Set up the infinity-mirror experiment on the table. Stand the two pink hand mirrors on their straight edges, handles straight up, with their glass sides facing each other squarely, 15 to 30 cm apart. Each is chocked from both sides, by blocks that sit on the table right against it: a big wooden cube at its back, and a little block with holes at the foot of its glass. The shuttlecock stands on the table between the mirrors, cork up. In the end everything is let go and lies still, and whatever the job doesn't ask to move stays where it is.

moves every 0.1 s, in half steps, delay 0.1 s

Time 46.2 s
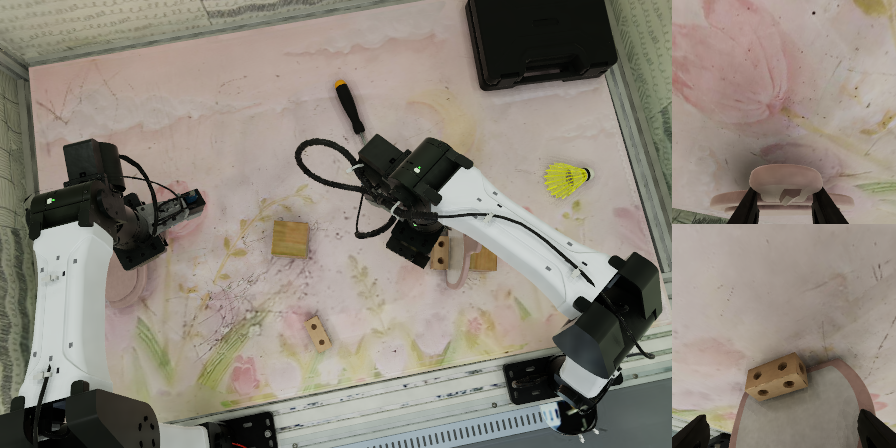C582 R539690275521597486558500581088 L423689271494600500548503412032

R524462523508556512500 L574426486514520460490
R528462524510556512461 L575422490516518458490
R532470524510556510461 L574418494518518459490
R538478526509556508479 L574414496518518459490
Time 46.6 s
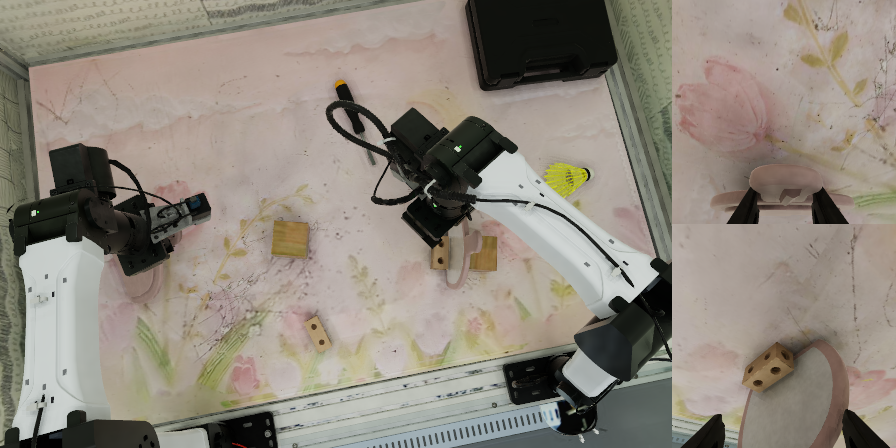C582 R544683280510599487581500559050 L433681271516598507540500408032

R539484528511556508500 L576414494519518457490
R541488530513556507500 L579416493519516457490
R543488533513556507500 L582416489517516454490
R544488535515554507500 L583414492517514454490
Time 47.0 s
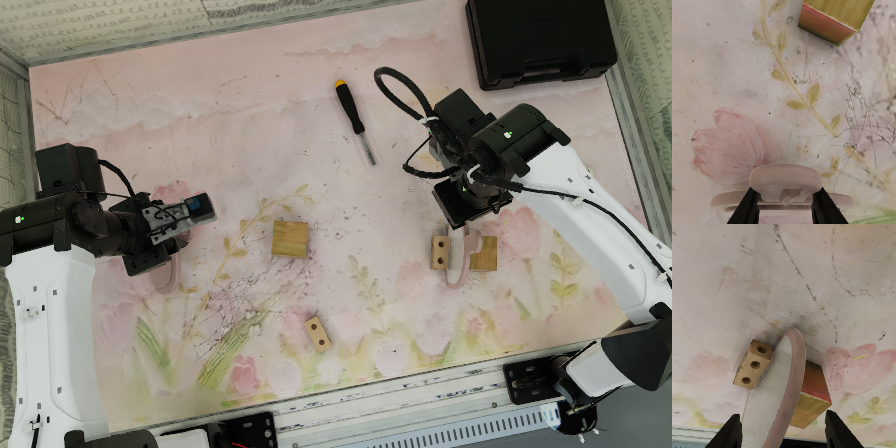C582 R553680284504599490594500533050 L442674271535593512533500406032

R548492536515554505500 L585414492517514454490
R552494536516554503500 L587414490517514454490
R554494537518554503500 L587412490517514452490
R558496540518556501500 L589412491517514452490
